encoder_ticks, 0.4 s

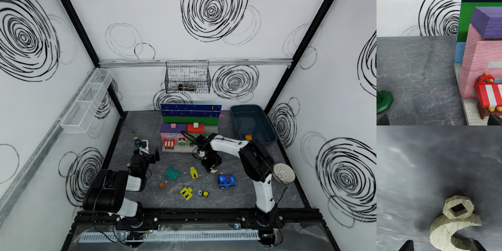R joints 39 119 82 -64 -1 4, 256 -86 26, -15 -11 -98, 57 -82 0, 52. L joints -3 85 9 62 1 0, 350 278 110, 97 -8 -24, -8 -100 1, 89. Camera -128 55 890, 64 0 -77, -1 -100 0
2492,3403,2985,1323,2032,2097,52,2010,3018,2154,2750,2055,2046,89

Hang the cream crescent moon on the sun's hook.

2495,3409,2973,1353,2032,2088,52,2010,3018,2154,2750,2055,2046,89
